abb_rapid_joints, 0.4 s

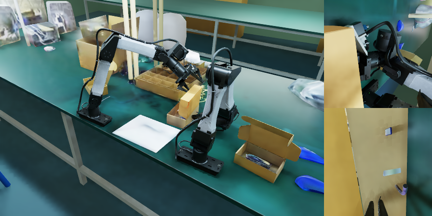R joints -5 107 30 -4 -75 11, 242 -167 46, 13 96 -25, -6 -25 -97, 4. L joints -49 110 90 -22 31 -65, 276 -145 203, 3 -82 -58, 2 -58 82, 91. Camera -732 -579 785, 71 44 -55, 53 -85 0
T_ROB_R: MoveAbsJ [-4.9,106.7,29.7,-3.9,-74.8,11.3], vmax, fine, tool0;
T_ROB_R: g_MoveTo 3.8;
T_ROB_L: MoveAbsJ [-49.3,110.5,90.2,-22.0,31.1,-65.2], vmax, fine, tool0;
T_ROB_L: g_MoveTo 91.5;

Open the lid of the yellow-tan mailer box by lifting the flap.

T_ROB_R: g_MoveTo 3.0;
T_ROB_L: MoveAbsJ [-52.9,122.8,107.6,-32.6,25.1,-66.2], vmax, fine, tool0;
T_ROB_L: g_MoveTo 91.8;
